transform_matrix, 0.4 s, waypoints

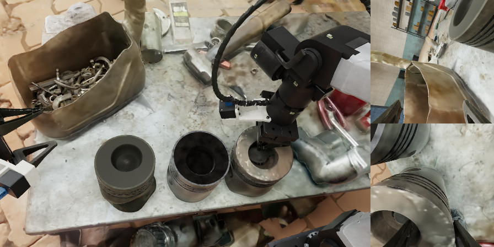R 246 -230 135, -6 4 -100, 93 -36 -7, 53. L 333 196 156, 37 -92 -12, -38 -3 -93, 79. Camera 62 63 634, 43 -24 -87, -26 -96 14
right matrix: 0.363 0.930 -0.062 0.246 0.932 -0.361 0.038 -0.230 0.013 -0.071 -0.997 0.135; gripper: 0.053
left matrix: -0.848 -0.377 0.372 0.333 -0.389 -0.033 -0.921 0.196 0.360 -0.926 -0.118 0.156; gripper: 0.079

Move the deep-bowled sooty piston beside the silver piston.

right matrix: 0.383 0.923 -0.029 0.251 0.924 -0.382 0.027 -0.239 0.013 -0.037 -0.999 0.174; gripper: 0.054
left matrix: -0.848 -0.377 0.373 0.334 -0.390 -0.033 -0.920 0.196 0.359 -0.926 -0.119 0.156; gripper: 0.080
